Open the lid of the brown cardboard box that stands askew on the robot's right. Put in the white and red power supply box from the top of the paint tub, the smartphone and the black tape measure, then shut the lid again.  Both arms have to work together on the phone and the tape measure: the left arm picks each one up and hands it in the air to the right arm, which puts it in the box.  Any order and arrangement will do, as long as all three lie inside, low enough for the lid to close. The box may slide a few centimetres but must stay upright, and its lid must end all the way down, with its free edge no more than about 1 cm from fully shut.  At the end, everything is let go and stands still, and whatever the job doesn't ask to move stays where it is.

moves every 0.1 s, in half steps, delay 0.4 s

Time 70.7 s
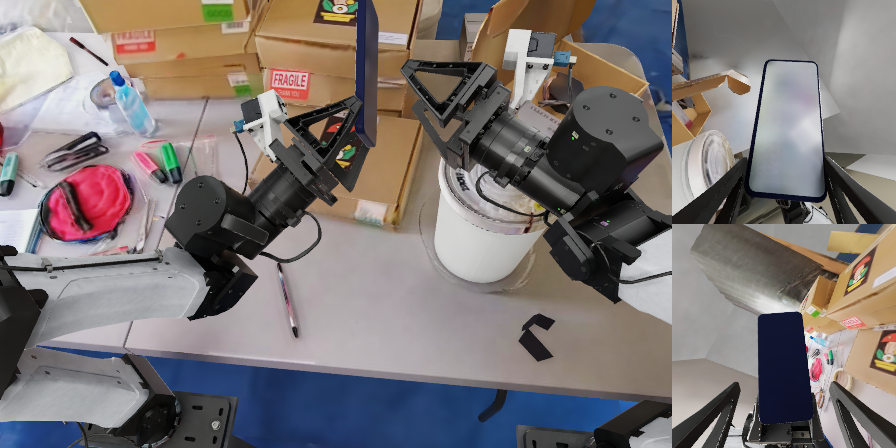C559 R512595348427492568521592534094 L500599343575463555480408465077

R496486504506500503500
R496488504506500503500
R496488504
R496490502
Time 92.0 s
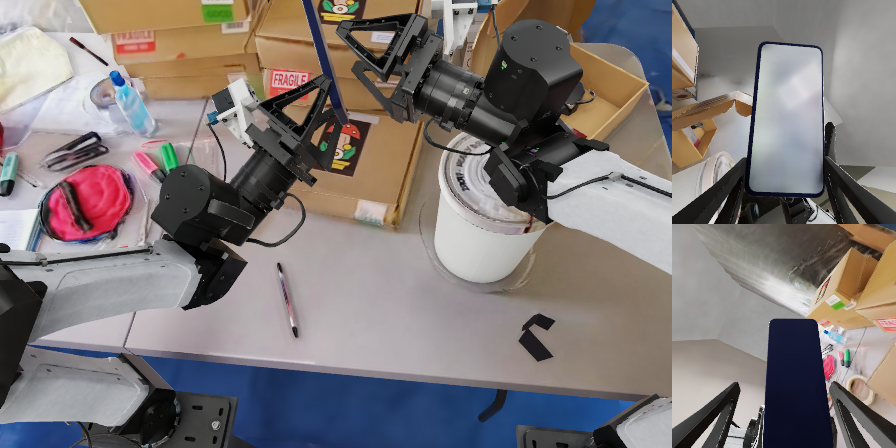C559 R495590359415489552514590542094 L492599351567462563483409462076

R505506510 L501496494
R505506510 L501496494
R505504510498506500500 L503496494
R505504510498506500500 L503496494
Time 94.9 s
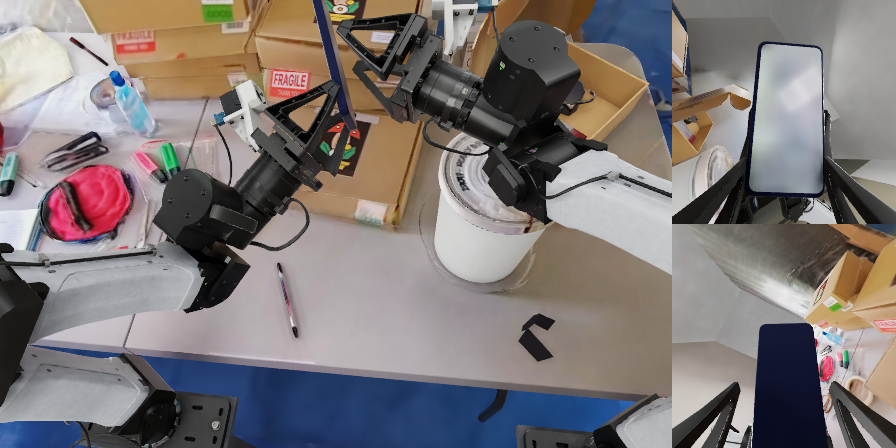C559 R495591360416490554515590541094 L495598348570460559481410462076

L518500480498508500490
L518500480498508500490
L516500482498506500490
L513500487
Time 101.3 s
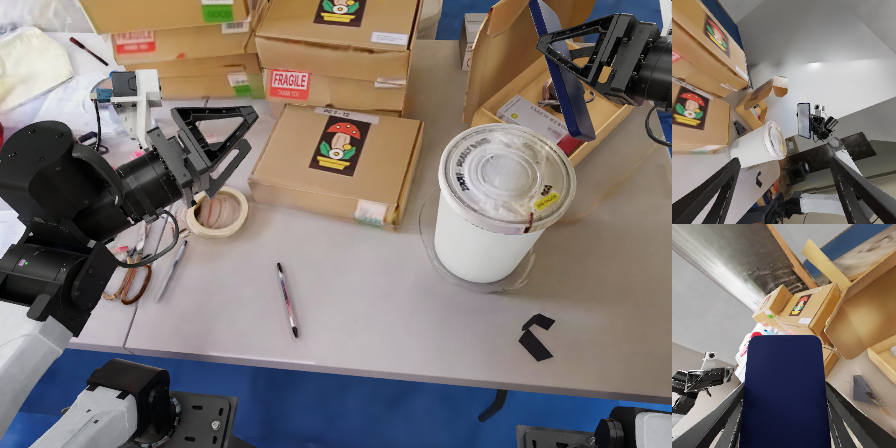C559 R554596360430527566564565541076 L468598339580505560532412465094

R556536517507488465490 L462538501475502534500
R548546522507486463490 L461544495473504537500
R541548526507486463490 L463544493473504535500
R533554531505486465490 L463542491473504535500
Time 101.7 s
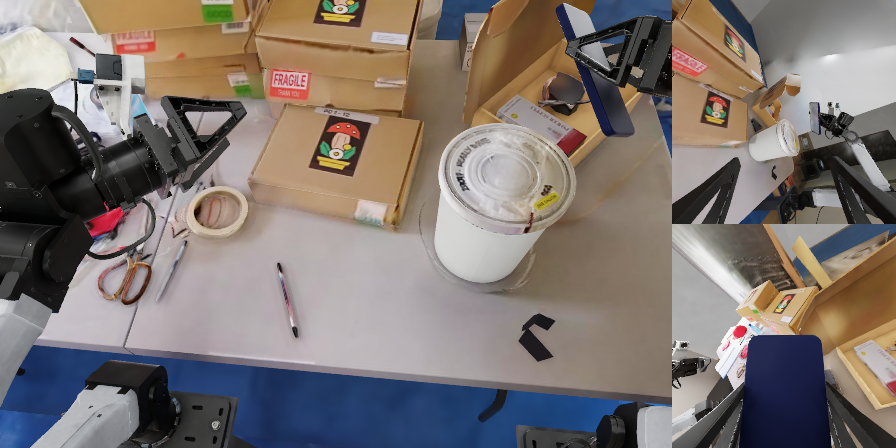C559 R564599363435536567573554542076 L463599341577519561546417468094

R528556538505486465490 L463542489473502533500
R522558542505484467490 L459540492475500532500
R513540529504486476490 L467540491476498524500
R507542532504486478490 L467540491476498524500
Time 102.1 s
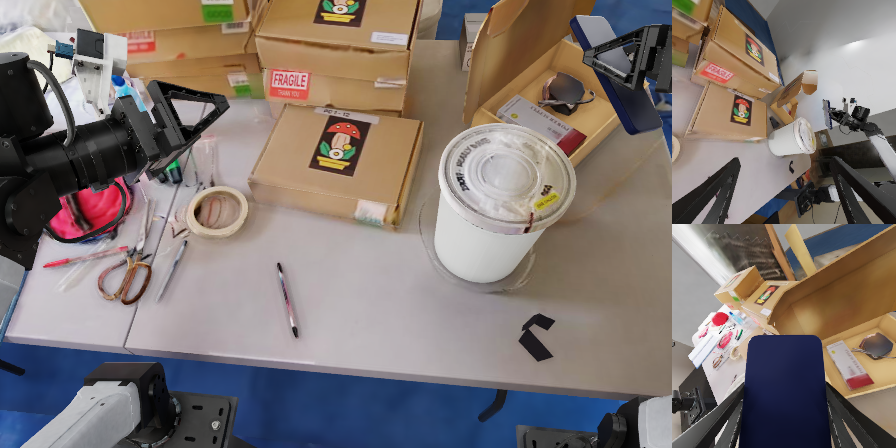C559 R574607369439546565579540546076 L456599343571534562561426471094

R499542536504486478490 L463538491476498526500
R494550547504482476490 L455530494477496530500
R489542537502484482490 L465528493478496524500
R491546539500486482490 L465530491476496524500
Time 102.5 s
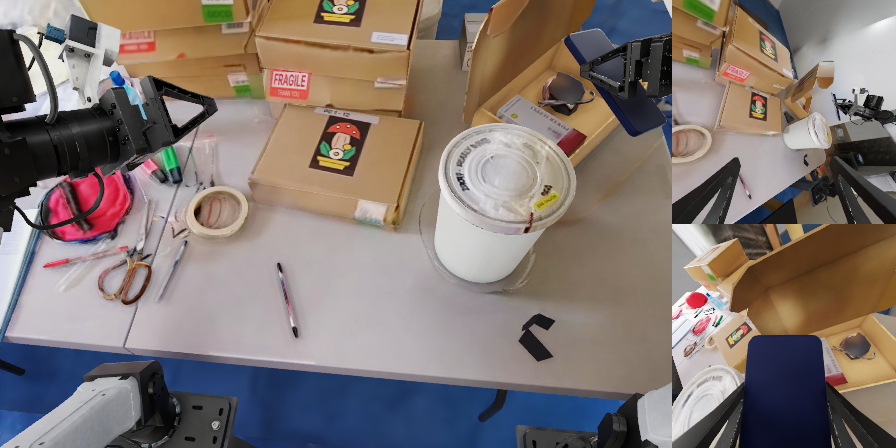C559 R580618377445556562583527549076 L451601344564548560572435474094

R494546541500486480490 L461534489476496526500
R493550551502484478490 L453530492477494530500
R491542535500486482490 L463530491478494524500
R491548533499486484490 L463530489476494524500
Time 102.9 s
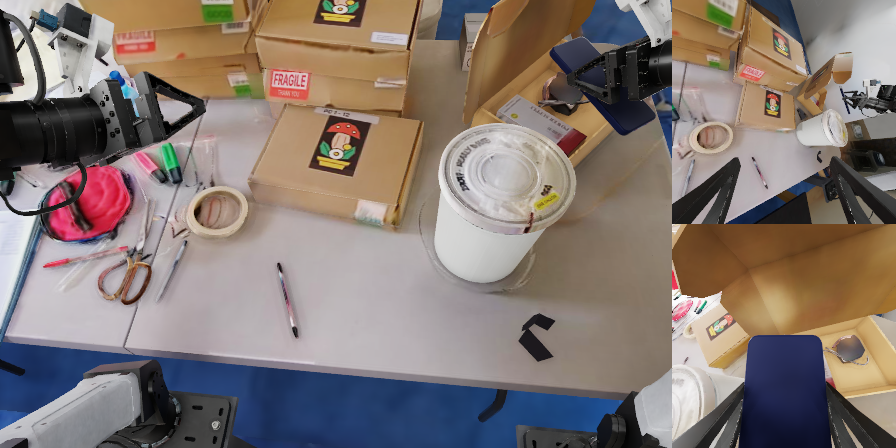C559 R580626383448562559582519554076 L447600345557556560580445476094

R493550537500486482490 L459530490474494526500
R495554551500484480490 L451528492475494530500
R491542533499486486490 L461530489476494522500
R491548531499488490490 L459532486476494524500
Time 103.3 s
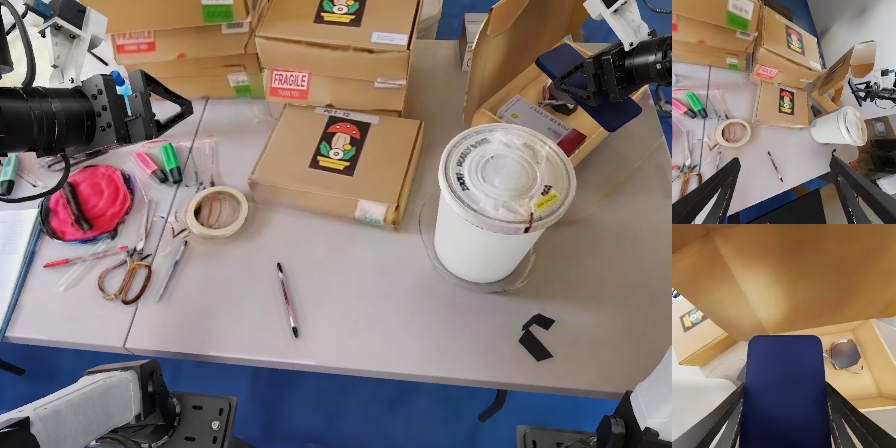C559 R580635391451568555581511558076 L441601346548564560587456478094

R492546525499490492490 L457532486474494526500
R493544533501492494490 L455528490476494526500
R490534527502492496490 L463528489478494520500
R490528525502494498490 L461530486476492522500
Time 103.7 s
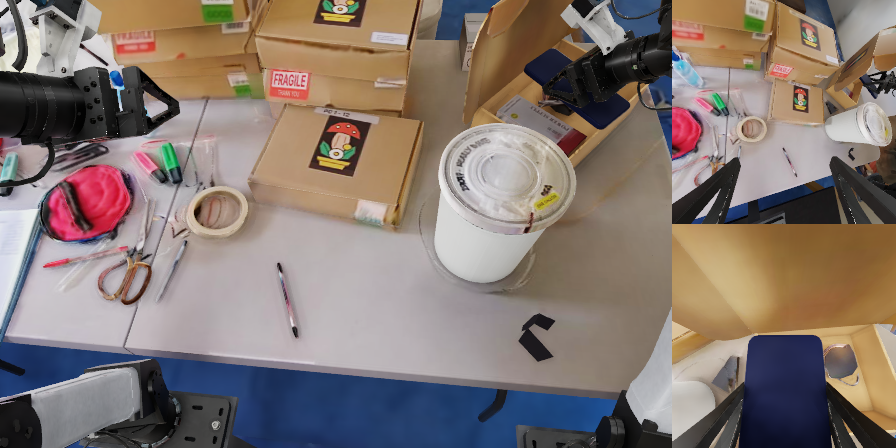C559 R581644399455572553578503562076 L436601348538572559592467480094

R490516523504494500490 L461526486476492524500
R492512523504494500490 L459524488478492524500
R490512521504494502490 L465526487478494520500
R489510515504494502490 L470528485477494514500
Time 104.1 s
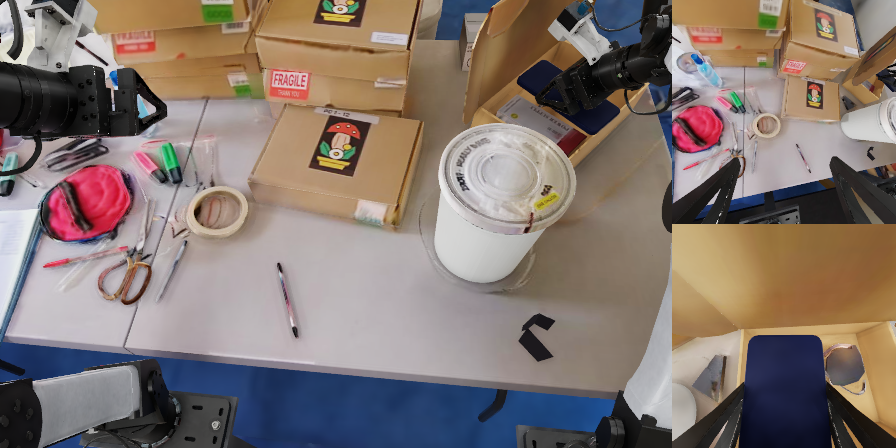C559 R581652403457575550577502563076 L431601349528577557596479482094

R487506507502496502490 L475526486477494512500
R486498505502496502490 L477526486479494512500
R486494503504494504490 L475526486479494514500
R486494503502494504490 L474524484479494514500
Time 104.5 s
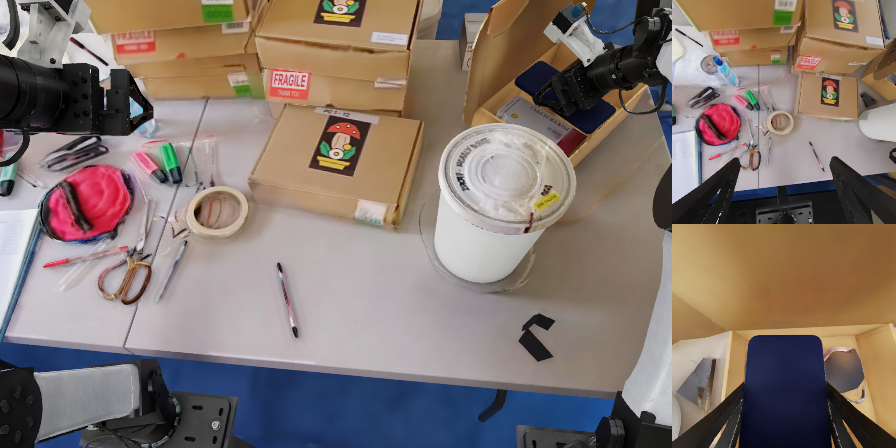C559 R582655406458575551577500564076 L426601349517581556598490484094

R486494503502494504490 L477524486479494512500
R486494503502496504490 L485524485481496508500
R486496499502496504490 L490526483480496502500
R486498497500496504490 L494524482482496500500
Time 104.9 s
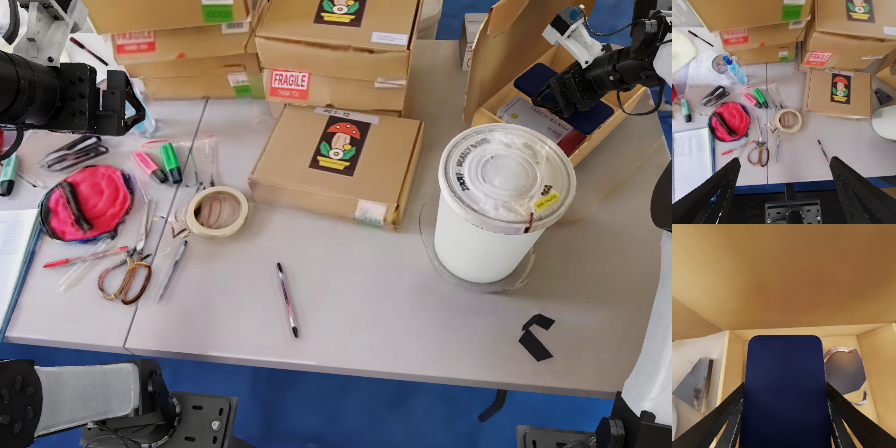C559 R582656406458576551577500564076 L423601350510583555599497486094

R486498497500496504490 L496524482482496498500
R486498497500496504490 L497524484482496498500
R486498497500496504490 L497524484482496498500
R486498497500496504490 L497524484482496498500
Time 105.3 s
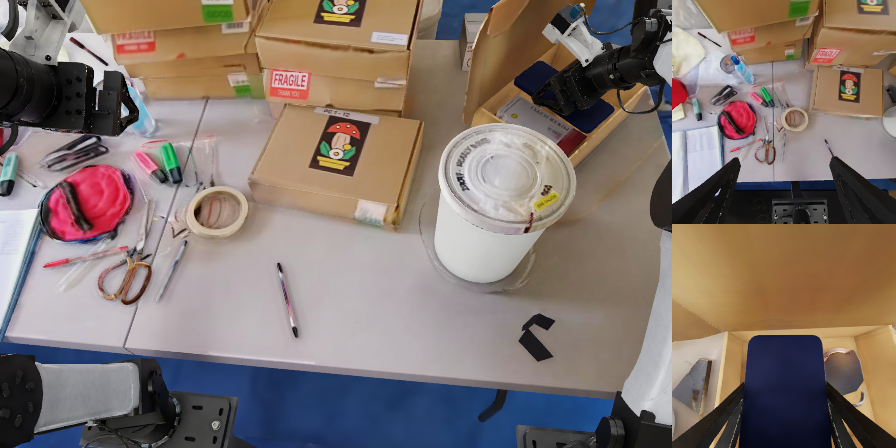C559 R582656407458575551577499564076 L421601350506583555599502486094

R486498497500496504490 L497524484482496498500
R486498497500496504490 L497524484482496498500
R486498497500496504490 L497520486484496497500
R488498497500496504490 L499514486490496499500
R490498497 L499506490494496499500
R494498497 L499502492
R496498496 L499502494
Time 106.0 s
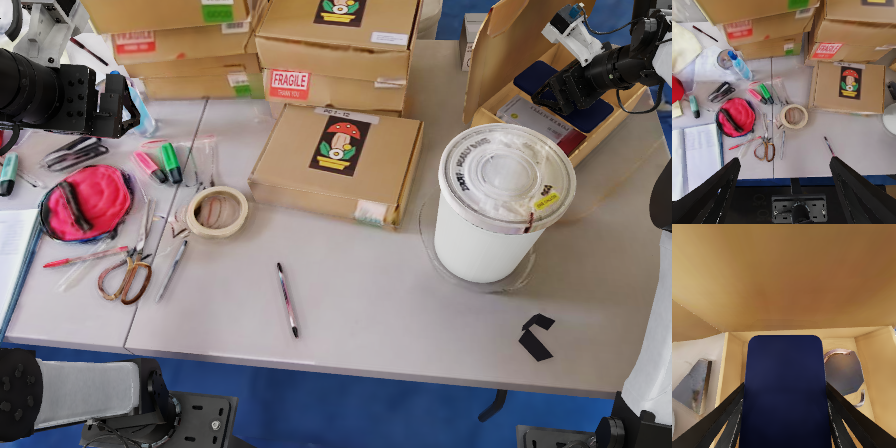C559 R582656407458575551577499564076 L421603349507586551599501486094

R496500496 L499500494
R496500496 L500500496
hold
hold
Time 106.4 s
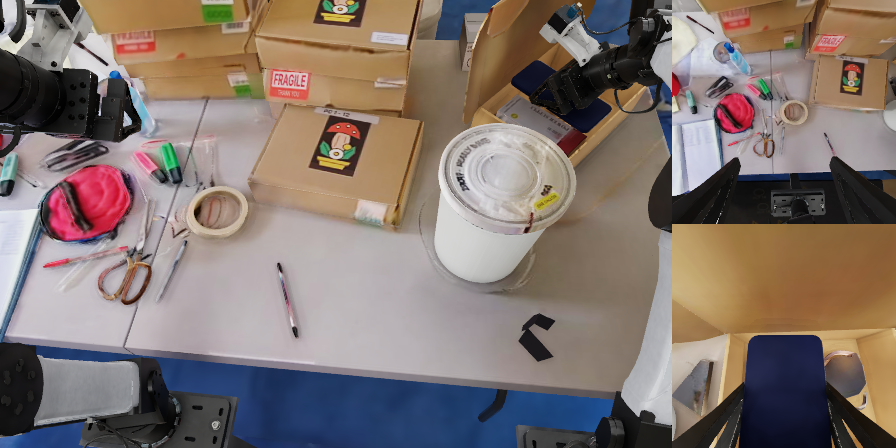C559 R581655407458575551576499565076 L421604349506587548599501486094

R500496500
hold
hold
hold
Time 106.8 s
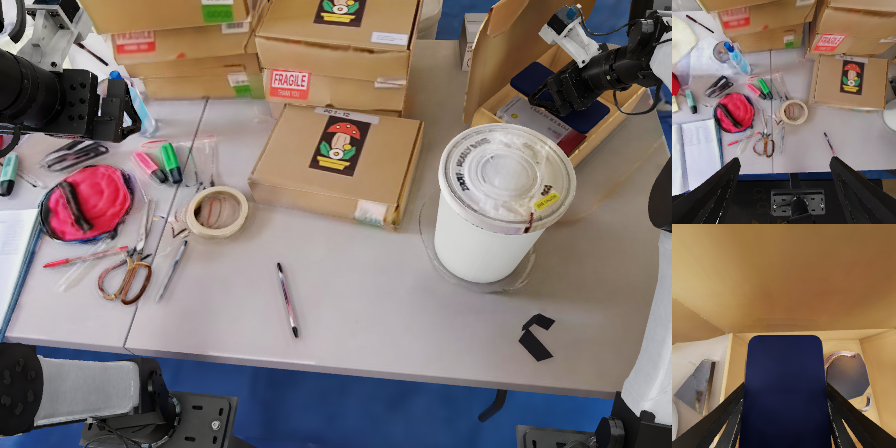C559 R580656407456575550576500565076 L421604348506587548599500486094

hold
hold
hold
R494508503
R488522505498498498490
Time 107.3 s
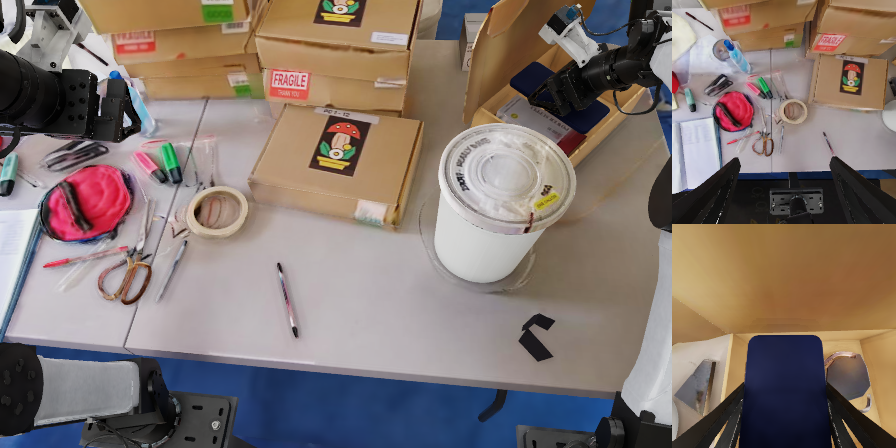C559 R580656407456575550576500565076 L421604348506588548599500487094

R485534507
R481542508496498496490
R487558507493498495490
R494572505491500493490
R502580502489502491490
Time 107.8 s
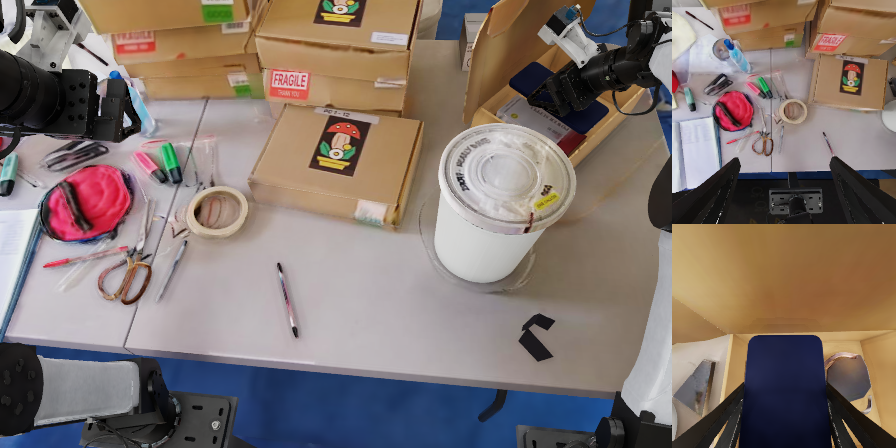C559 R580656407456574550575500566076 L421604348506588548599500487094

R508582499489502491490
R508572499491502491490
R506564499493502493490
R506550501495502492490
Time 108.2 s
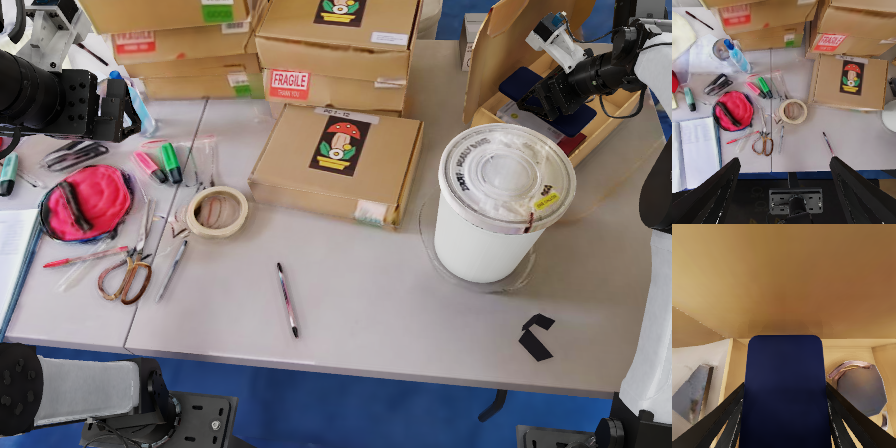C559 R576661408455575549574500567076 L421604348506588548599500487094

R506542501497502494490
R506534501497502494490
R504532500495502494490
R504526500495502494514
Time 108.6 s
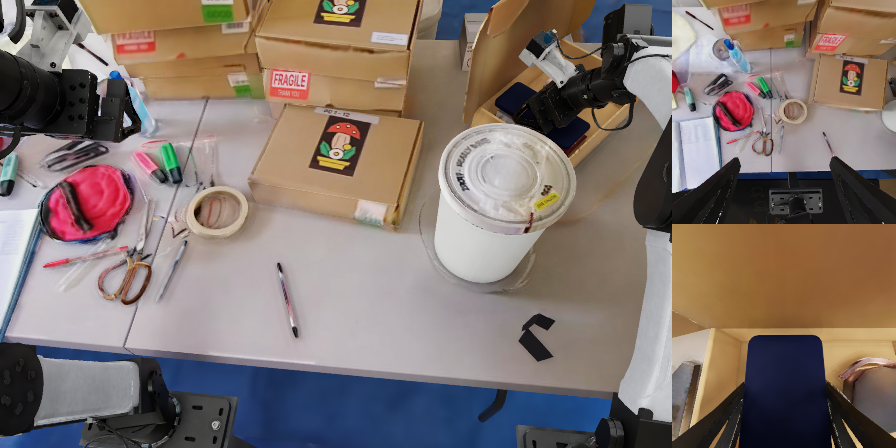C559 R577668408456577546574501567076 L421604348506588548599500487094

R506526499495502494514
R504526500495502494511
R504528496493502495500
R503528494493502495500
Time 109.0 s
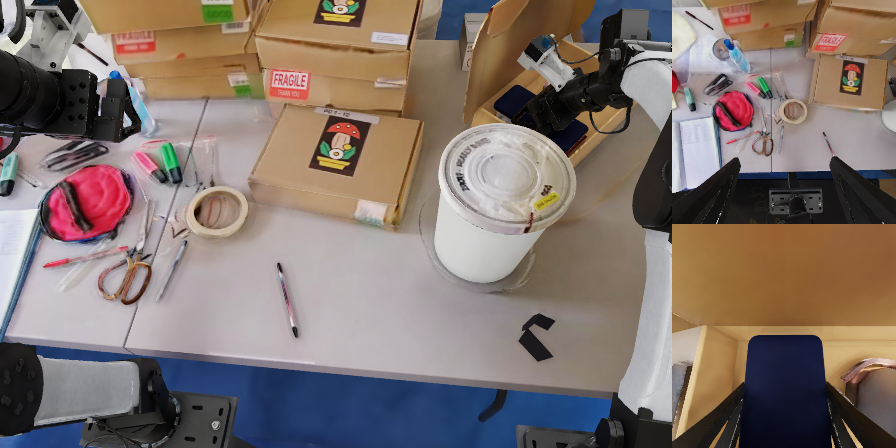C559 R577670408456577547574501568077 L421604348506588548599500487094

R503530494491502495500
R509500487491502495500
R512472481492502497500
R517432470490510503500
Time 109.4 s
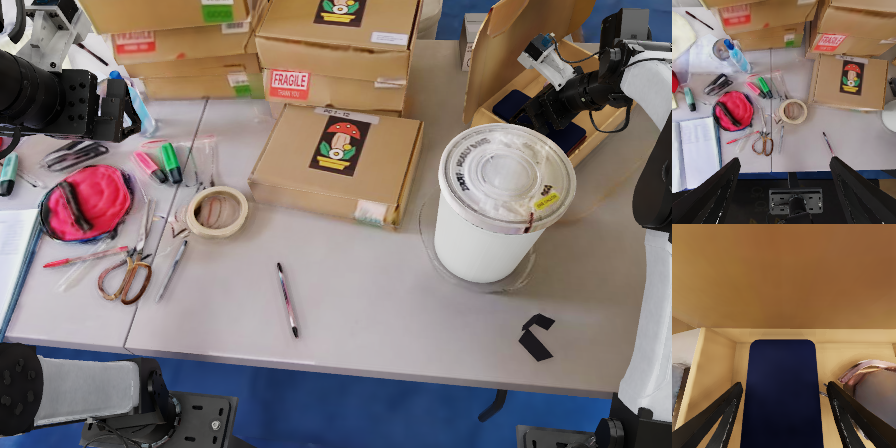C559 R577670409456576548574499568088 L421604348506588548599500487094

R521394462491520509500
R514378455490530519500
R514374455492538527500
R510402451487542531500
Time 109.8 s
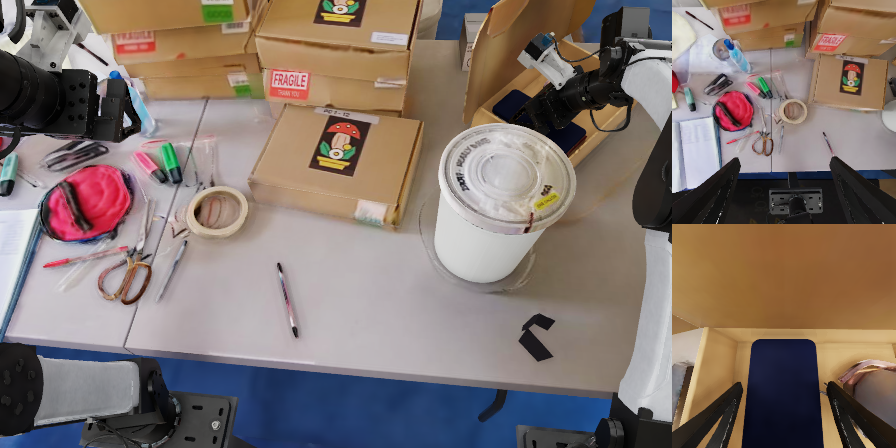C559 R577668408456577547573500568088 L421604348506588548599500488094

R506436453483544536500
R504452459483546536500
R507452463485548537500
R509440469489548535500
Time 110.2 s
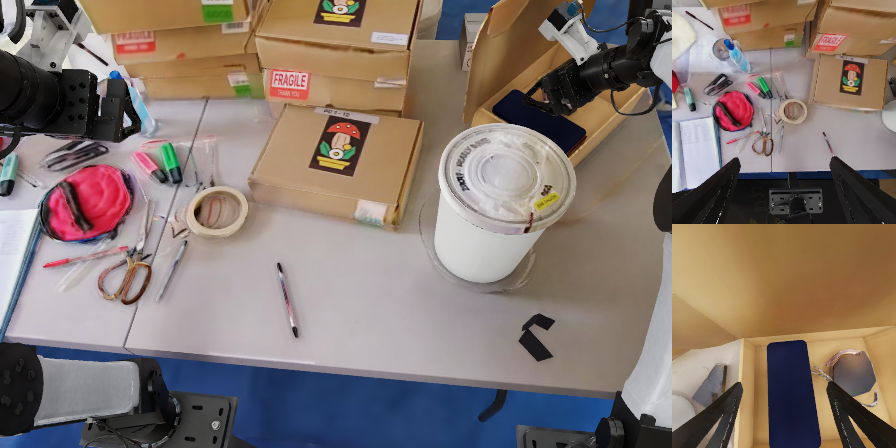C559 R578649403455572553581508558088 L421604348506588548599500488094

R510428473493550535500
R510426473493550535500
R509430471493550537500
R510432475491548537500
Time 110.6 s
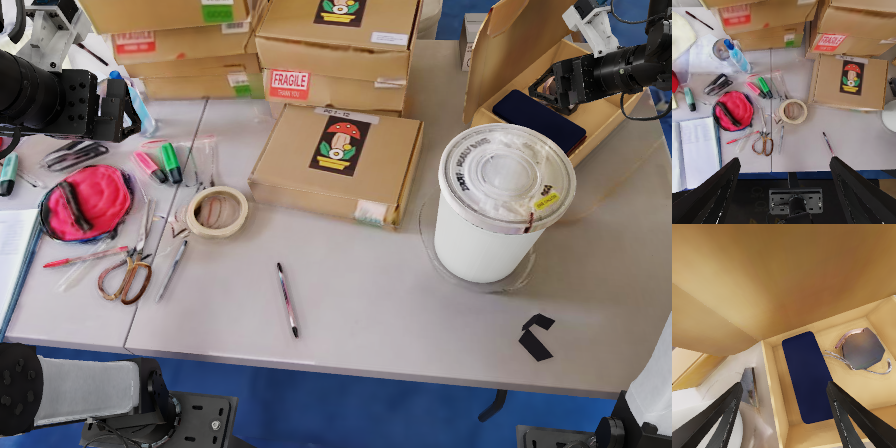C559 R577644397454570555587525542088 L421604348506588548599500488094

R510436477491548537500
R509438483491550535500
R507440483491550535500
R505440489491550535500
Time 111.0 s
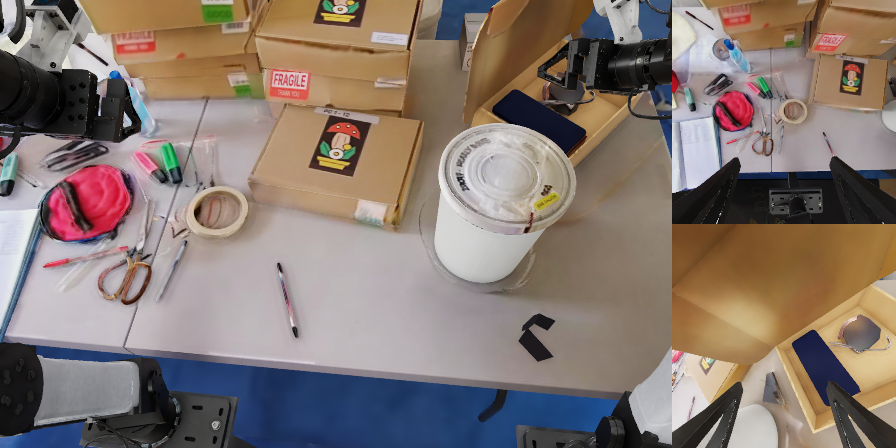C559 R577633392455564563589541522088 L421604348506588548599500488094

R508440495489552533500
R502442502489552533500
R498442504489552533500
R497434512491554533500
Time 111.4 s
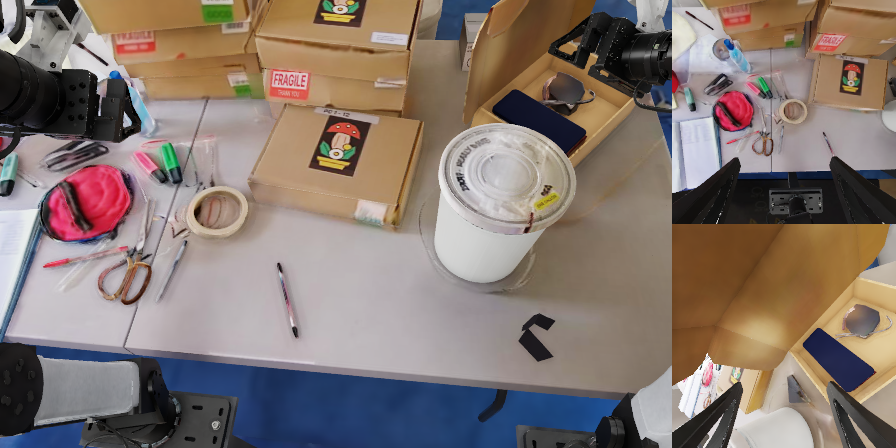C559 R576624389458558569582557502088 L421604348506588548599500488094

R498422518495556531500
R496414524497556530500
R496416524495556531500
R500428524493552529500
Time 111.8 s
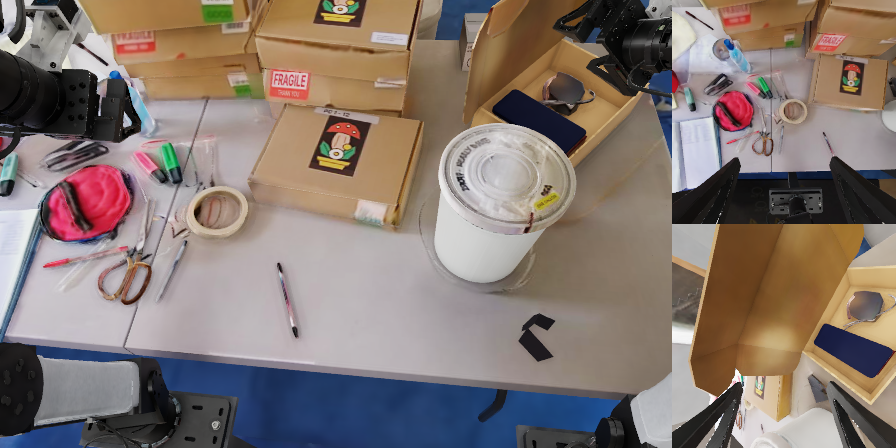C559 R574617389462556573569570483088 L421604348506588548599500488094

R506450522490548527500
R514490517488538517500
R521524514483530510500
R523538512484522503500
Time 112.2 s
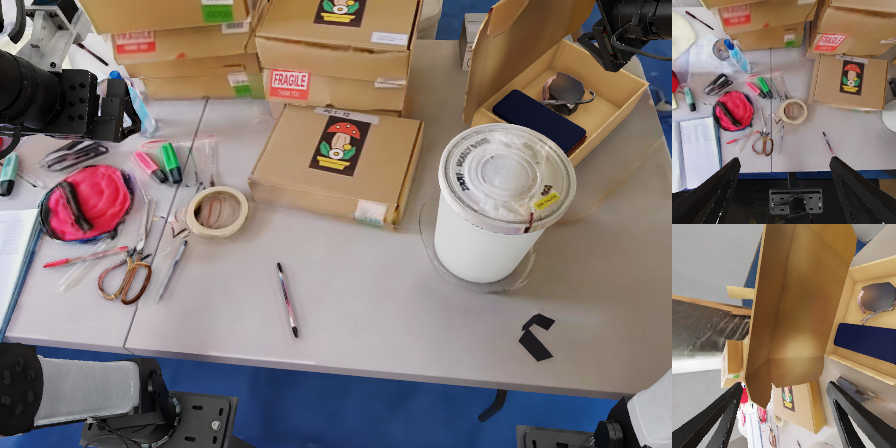C559 R569604393469551580553579470088 L421604348506588548599500488094

R521532510488518499500
R519520508492514499500
R517518507494512497500
R517518507494512497500
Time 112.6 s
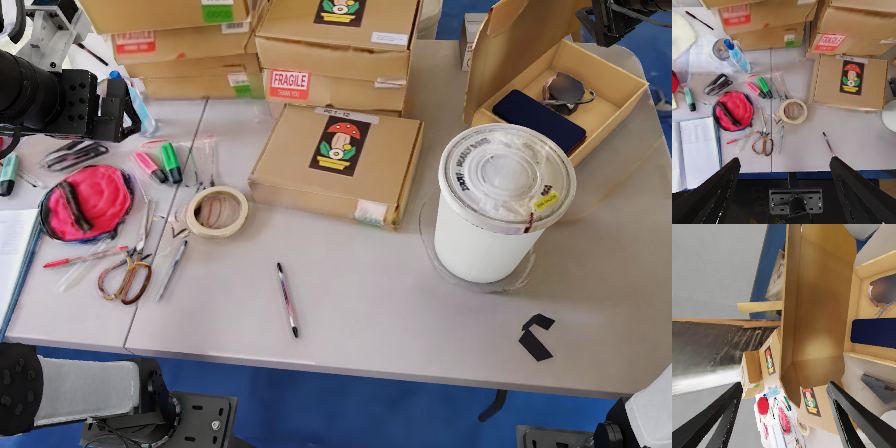C559 R567596394473549583541584464088 L421604348506588548599500488094

R517518509494512497500
R517518509494512497500
R517518509494510497500
R517516509494510497500
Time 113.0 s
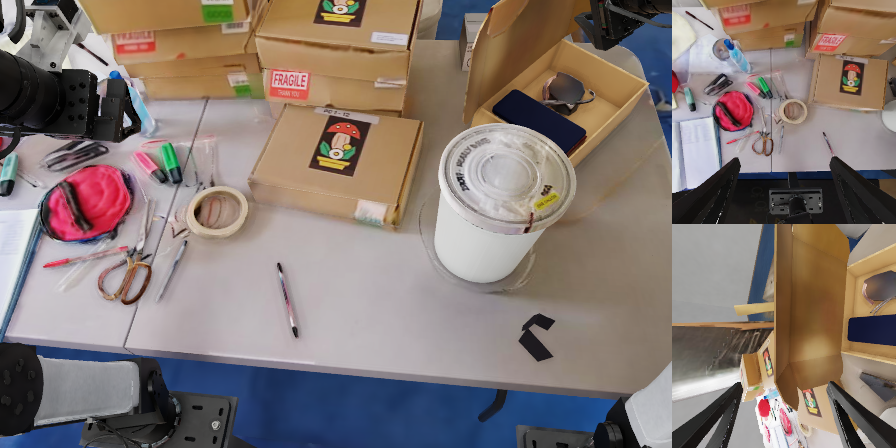C559 R568598394474550583539584461088 L421604348506588548599500488094

R517516509494510497500
R519516508495512494500
R519518508495512494500
R519518508495512494500
R510530521496510496500
R503544534496510496500
R495564551496510496500
R488582565496512496500
R497570553496512496500
R526570522491512493500
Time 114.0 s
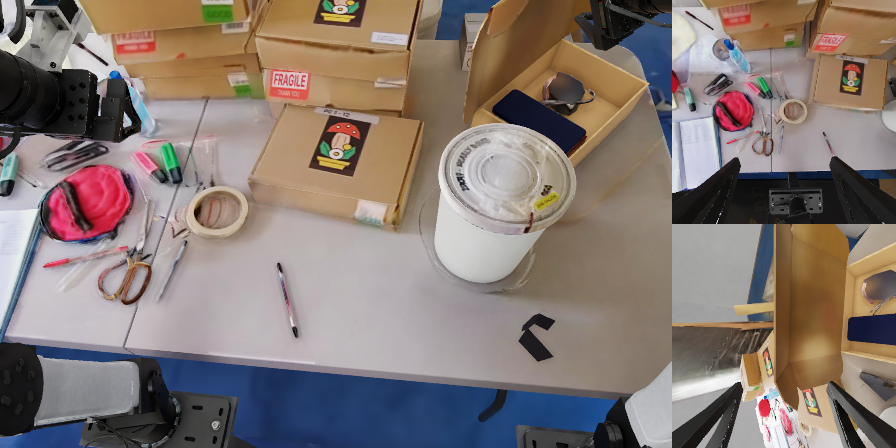C559 R567598395474550583539584461088 L421604348506588548599500488094

R553564491491512489500
R558556481493510489500
R574542469495510486500
R581526463497508486500
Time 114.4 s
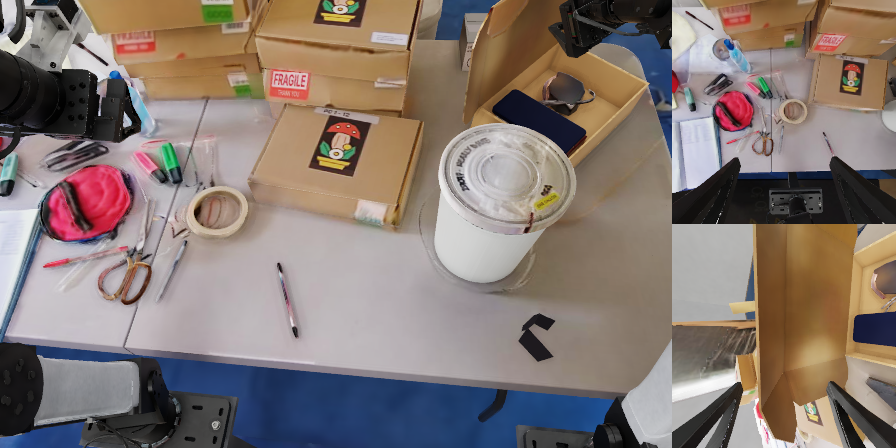C559 R563607401473552581539583460088 L421604348506588548599500488094

R581520459499504486500
R582524454495502486500
R580532451489498485500
R576536449485496485500
